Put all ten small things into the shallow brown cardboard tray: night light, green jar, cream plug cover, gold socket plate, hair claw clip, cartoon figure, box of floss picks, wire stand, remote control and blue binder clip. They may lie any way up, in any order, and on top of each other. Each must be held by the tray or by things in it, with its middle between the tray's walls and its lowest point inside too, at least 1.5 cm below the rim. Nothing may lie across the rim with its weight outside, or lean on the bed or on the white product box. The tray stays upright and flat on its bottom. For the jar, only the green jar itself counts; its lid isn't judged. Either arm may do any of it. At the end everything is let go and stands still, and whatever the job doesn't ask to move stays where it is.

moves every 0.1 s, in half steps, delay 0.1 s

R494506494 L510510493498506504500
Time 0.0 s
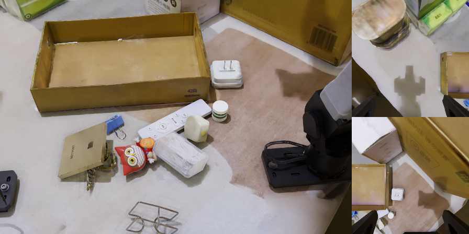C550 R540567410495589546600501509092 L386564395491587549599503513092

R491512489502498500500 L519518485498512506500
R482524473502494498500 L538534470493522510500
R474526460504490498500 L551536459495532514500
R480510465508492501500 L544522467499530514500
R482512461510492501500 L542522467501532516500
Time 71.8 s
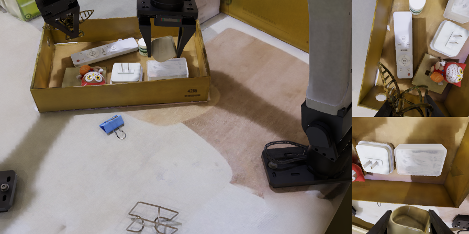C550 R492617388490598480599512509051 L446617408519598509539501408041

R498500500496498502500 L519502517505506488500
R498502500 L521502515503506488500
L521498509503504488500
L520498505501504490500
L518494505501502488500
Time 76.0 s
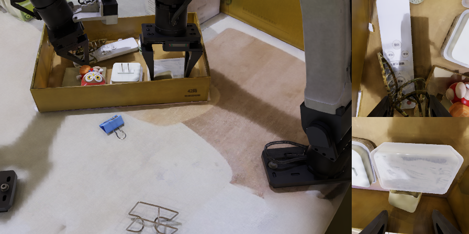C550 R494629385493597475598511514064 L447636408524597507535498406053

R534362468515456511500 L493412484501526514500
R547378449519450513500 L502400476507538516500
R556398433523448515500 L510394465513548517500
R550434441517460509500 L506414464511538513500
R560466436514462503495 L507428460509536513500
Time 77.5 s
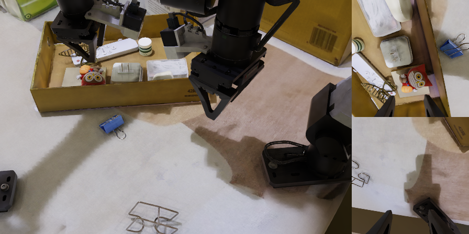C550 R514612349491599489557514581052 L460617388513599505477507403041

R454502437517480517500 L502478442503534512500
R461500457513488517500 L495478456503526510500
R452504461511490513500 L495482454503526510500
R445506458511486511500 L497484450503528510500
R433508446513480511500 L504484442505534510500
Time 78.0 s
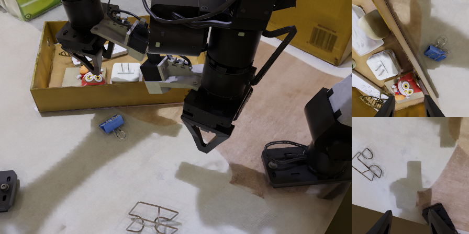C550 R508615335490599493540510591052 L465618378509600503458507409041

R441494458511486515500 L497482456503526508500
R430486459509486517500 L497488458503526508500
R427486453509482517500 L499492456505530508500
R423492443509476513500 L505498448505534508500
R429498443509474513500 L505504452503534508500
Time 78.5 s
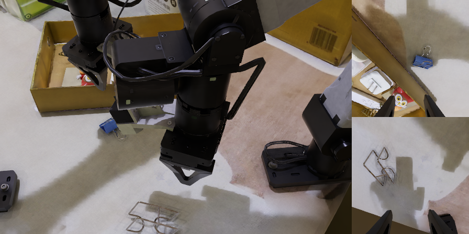C550 R500619324493600496524505597052 L469620369506600501442504419041

R435498454509478515500 L500508470504530506500
R442496462507480514500 L497510482506526506500
R448494467507482514500 L499512486506522504500
R452490473505484514500 L501512488506520504500
R459484479503488514500 L498508494504516504500
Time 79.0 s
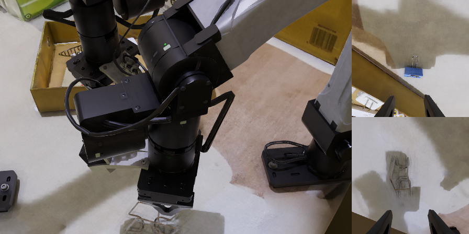C550 R493623317493600499512502599052 L471623363504600500432503427041

R467488486503492512500 L494510498504512506500
R471490490503494512500 L492512499504512506500
R473496488503494510500 L490516497504512506500
R475498488503494510500 L490516497502512506500
R475500488503494510500 L492516499502512506500
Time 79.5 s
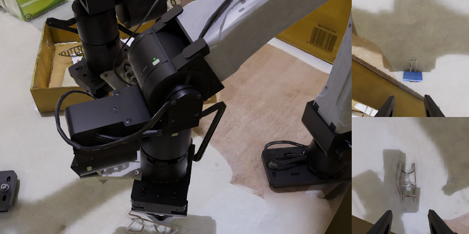C550 R492625316493600499509502600052 L471625362503600500429502430041

R477500490503494510500 L492514499502510506500
R480496493503494510500 L492510499504508506500
R482494495503496508500 L492504499504508504500
R486492497503496508500 L492500499504508504500
R488492497503496508500 L492498499504506504500
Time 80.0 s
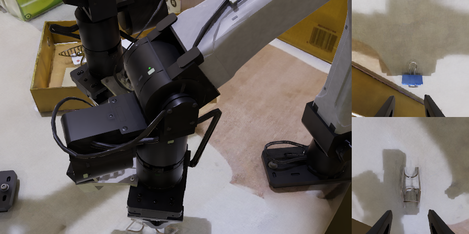C550 R490626315492600498508502600052 L471628362503600500427502431041

R488490497503496508500 L492498499504506504500
R488492497503498508500 L492498499504506504500
R490492499504498506500 L492496499502504504500
R490492499 L492496499
R492492499 L494496500
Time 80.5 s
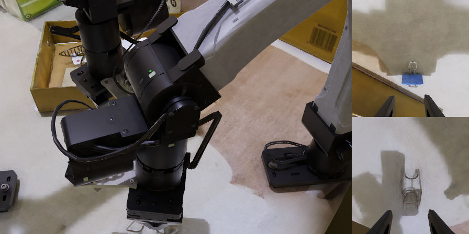C550 R489626315490600500506501600052 L470628362502600501426502433041

R494492498 L494496498
R494492498 L494496498
R494492498 L494496496
R494494498 L496496496
R496496498 L496496498
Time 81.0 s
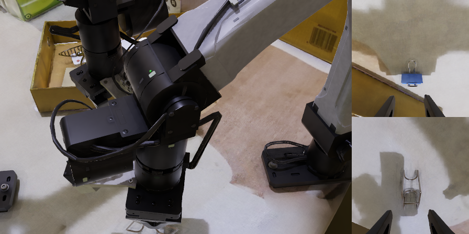C550 R489625315489599500506500600052 L470628362501600501425501433041

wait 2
L502496500
L502496500
L504496500
L504496502
L504496500
L504498500
L504498500
R494512498498500504500 L510512505502502496500
R486526495495500508500 L516524507505504492500
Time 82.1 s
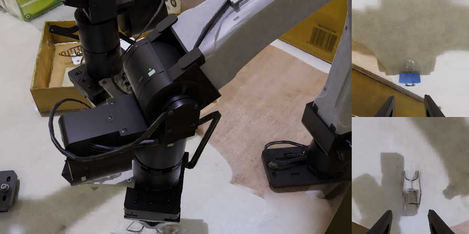C550 R488625314489599500506501600052 L469628362500600500425500433041

R490540497498500506500 L514534505504506494500
R504554504 L508542501502506496500
R514558507 L506538500502506498500
R515558509503500492500 L504538500500506498500
R515550509503500492500 L504534502
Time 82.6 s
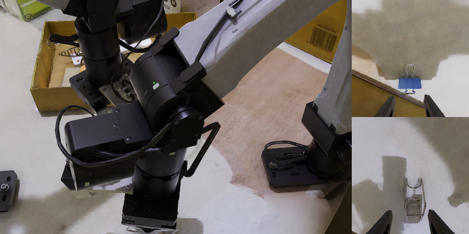C550 R487630314484599498506503600052 L469631362501600501424502435041

R515544509503500492500 L504534502
R517538509503500492500 L504530502500504502500
R517534509503500492500 L502528500
R519530511503500490500 L502528500
R519528511503500490500 L500526500
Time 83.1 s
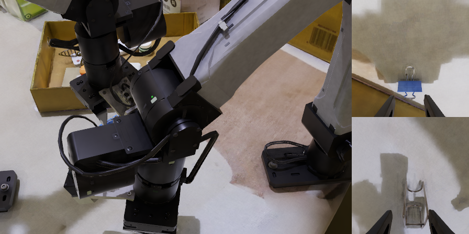C550 R486633314485599499506502600052 L469632362502600501424502436041

R519526511503500490495 L500526502498502502495
R521526509503500490495 L500526502498502502495
R519526509503500492490 L500526502500502502490
R518522507503500492490 L500526502500502502490
R510514505502500496490 L500522502500502502490
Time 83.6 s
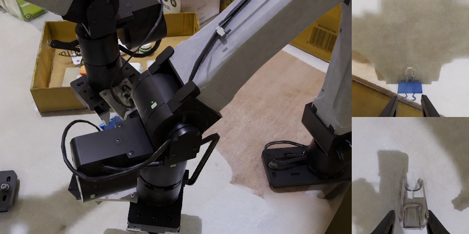C550 R489636315488599500505501600039 L469634361501600501423502436028

R502504500500500498490 L502512502500500502490
R502500500500500500490 L504504502500500500490
R502500500500500500490 L502500502500500500490
R502500500500500500490 L500500502500500500491
R502500500500502500495 L500498502500500500492
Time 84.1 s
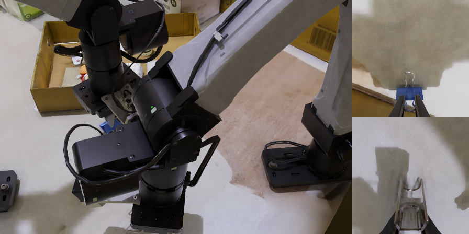C550 R489636315489599500505500600029 L469636361501600501423501436015

R502500500500502500495 L500498500500500500493
R502500500500502500495 L500498500500500500495
R500500500500502500505 L500498500500500500505
R500500502 L484478493496498506500
L471458484493496514500
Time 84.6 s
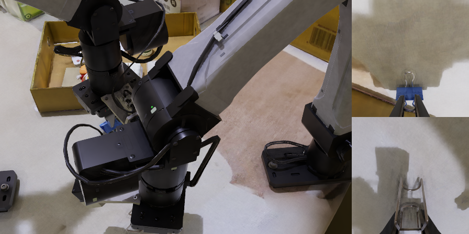C550 R489636315489599500505500600029 L469636361501600501423501436015

R506500502500500498500 L467430482493486516500
R512502505502500496500 L473404482495474514500
R514502505502500494500 L475404486497470510500
R525482510505500488500 L477390488500460506500
R535462514505498484500 L475380488500452506500
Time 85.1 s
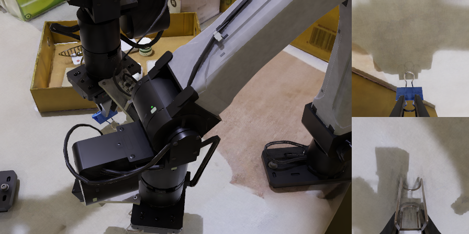C550 R489636315489599500505500600029 L468625360495600498430495429015

R540422529505486482500 L476370498502444504500
R539384543505474482500 L474366506504442500500
R524376558501466492500 L461394522502444498500
R520388569498464498500 L450422533502448498500
R529416574498462496500 L450444537502454496500
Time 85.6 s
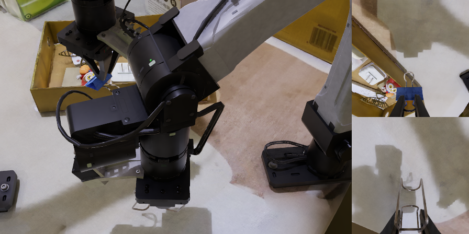C550 R492623323493600502496497600029 L467606366499600500454499411015

R531438576498460494500 L451466541504458494500
R527444578496456496500 L455478545506462492500
R525448580496456498500 L453488549509462491500
R519454549496464500500 L468492534506472492500
R521458547496462500500 L468502532506472492500
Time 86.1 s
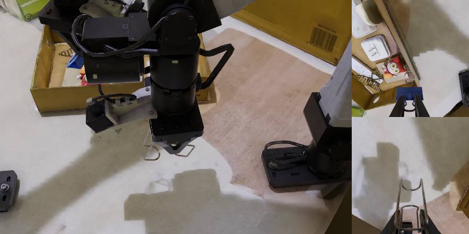C550 R495617341496600503479497598029 L458605375499600501476501403015

R521458553496462500500 L468508536506470492500
R523454572496462500500 L455516543506466492500
R519456555496468502500 L468508534508472493500
R515456551496464502500 L470506530508474493500
R512456557496462502500 L470506532508472495500
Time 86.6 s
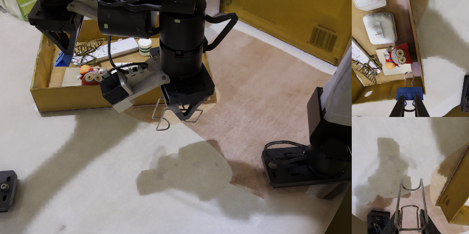C550 R498615353499600502463498593029 L451610382499600501490501400015

R514452571496460502500 L460512538506468494500
R511458555496468502500 L466506532506472494500
R509464551496464498500 L473506522504480496500
R508468557494462496500 L477506517504484498500
R508468571494460494500 L473510514502486498500
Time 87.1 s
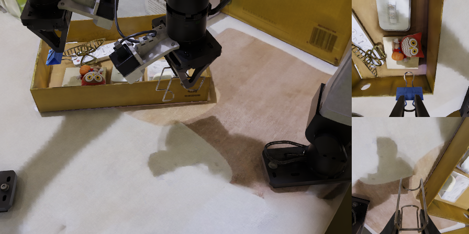C550 R499611366497600503451496587029 L445613387500600502503502400015

R509474555494468496500 L477508513500488500500
R505474550494464496500 L486502507500492500500
R505472554492462494500 L494500502
R500468570492460494500 L496500498
R503474552494470494500 L496500498
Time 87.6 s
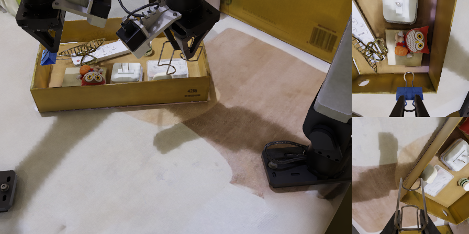C550 R499608383499600503436498577029 L442614388499600501508501400015

R503474546492466494500 L496500498
R505474550493464492500 L496500498
R500470568493462492500 L496500498
R507476553493472492500 L496498500
R505482548494470494500 L498496500
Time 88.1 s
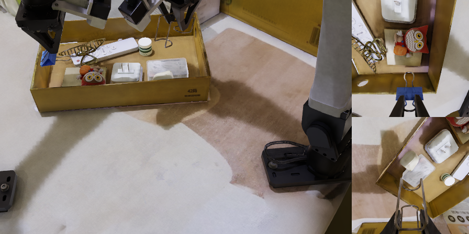C550 R496605398500600502424499565029 L441614388499600501508501400015

R503484550494470494500 L498496502
R498484568496468494500 L498496500
R498488558496474496500 L500496500
R503502546496474494500 L500496500
R506510536496474494500 L500494500
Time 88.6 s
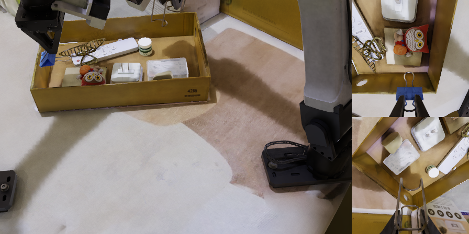C550 R493605411500600504416498554029 L441614388499600501509501400015

R504512536496476494500 L500494500
R504512536498478494500 L500496500
R500506532498482496500
R503506520498486498500
R503506510498490498500
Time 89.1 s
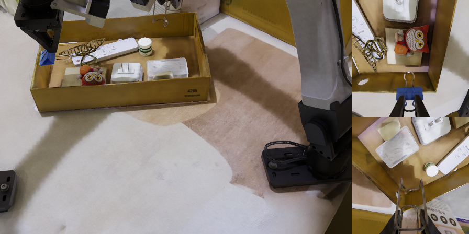C550 R492609416502600502411501545029 L441614388500600502509502400015

R506508504498494498500
R506514504
R508520503
R508520501498496496500
R508514503
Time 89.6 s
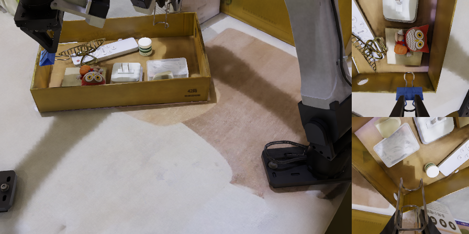C550 R493612417502600502409501542029 L441614388500600501509502400015

R506506504
R506502502
R506500502
R508500501
R508500501
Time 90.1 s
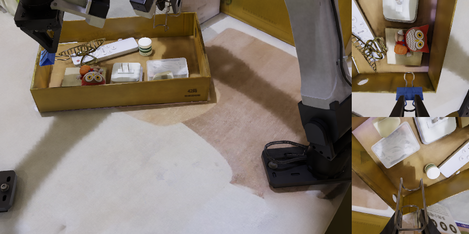C550 R492613417502600502409501542029 L441614388500600502509502400015

R508500501
R506500500
R504500498
R502500496
R502500496
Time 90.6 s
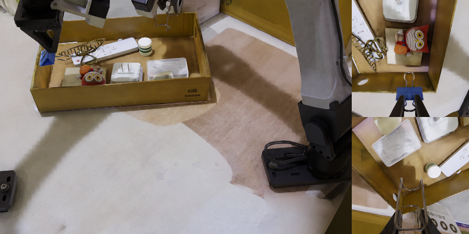C550 R493613417502600502409501541029 L441614388500600502509502400015

R502500496
R502500496
R502498496
R502498498
hold
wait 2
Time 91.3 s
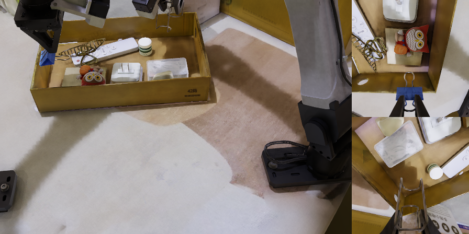C550 R493614417503600501409503541029 L441614388500600502509502400015

hold
hold
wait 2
R491518511504500504500 L505510510504500498500
R485538523507500508500 L511520519506500496500
R485560523507500508500 L511542519506500496500
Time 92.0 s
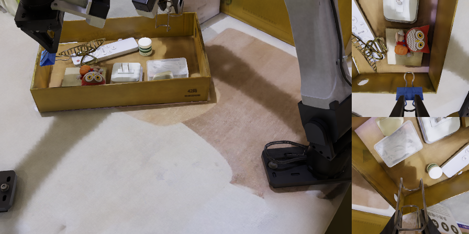C550 R493614417502600502409501541029 L441615389500600503509502400015

R487578521506500506500 L509558519506500496500
R489578517506498504500 L505566510
R489572513506498504500 L505564508502500498500
R493560510506500504500 L505556508500500500500
R494552508504500504500 L506552506
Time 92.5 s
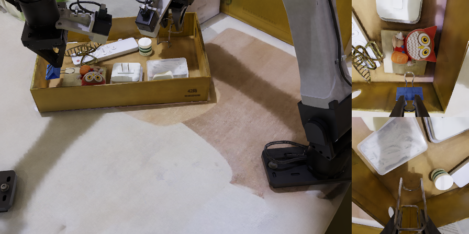C550 R494627418503600501409503541029 L441625389501600504509504401015

R494544508 L504546504496500502500
R496540506504500502500 L502540500
R498534504 L502532500
R498528504502500502500 L500526498494500504500
R498522502 L500522496494500504500
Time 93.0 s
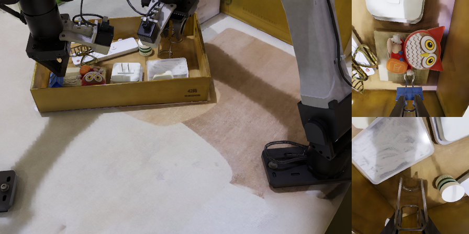C550 R494631417503600501409503541029 L441630389501600504509504400015

R498520502 L500520496494500504500
R500518502502500502514 L500516498494498502514
R500516502502500502513 L500516496494500504513
R498516502502500502508 L500516496494500504508
R498516502 L500516496494500504500
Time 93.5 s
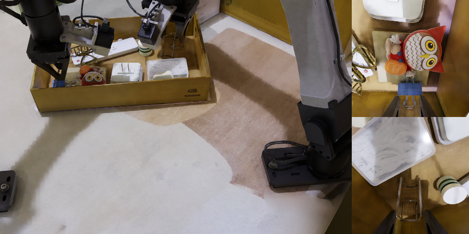C550 R494632418504600501409503541041 L441631388500600503509503400027

R498516502 L500512498
R498512502 L502506498
R502490496498500498500 L497484492496498502500
R509470491496502496500 L491466483494498504500
R511438487498512500500 L486440471496488502500
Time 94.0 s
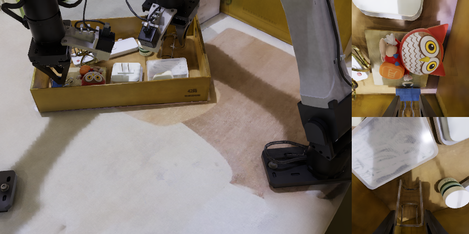C550 R494634417503600501409503541041 L440632387499600500510500400027

R513408485502522504500 L482416465502480498500
R517384479507534510525 L480394461510468493533
R524362471513542517525 L478384461517460491533
R530358464515546521538 L478390461515458489540
R537374452513548519526 L480400463513458489533
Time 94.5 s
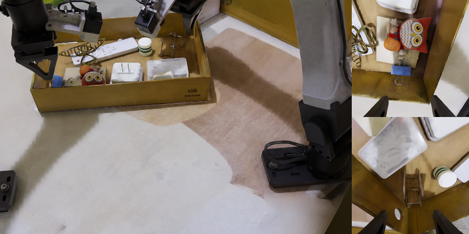C550 R496619416498600507416494554078 L437617382502600507527506404071

R539408448503540514513 L484416469511464491522
R535432452499532510500 L486426473509472491506
R524454463498522506500 L489448481504482494500
R518468471496514504500 L493464488502490496500
R512474477498510504500 L497474492502494498500
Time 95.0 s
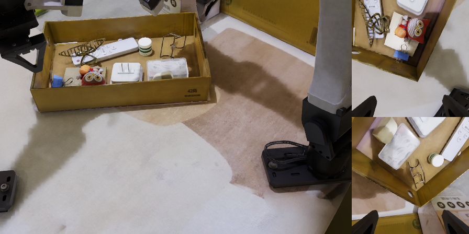C550 R500609412494599511425488566091 L435607379505599512542509409091

R509474479498508504500 L498476494
R509474481498506504500 L498476496
R507472482500506504500 L498476498
R505474484500504504500 L500478498506500496500
R503482488 L500486498
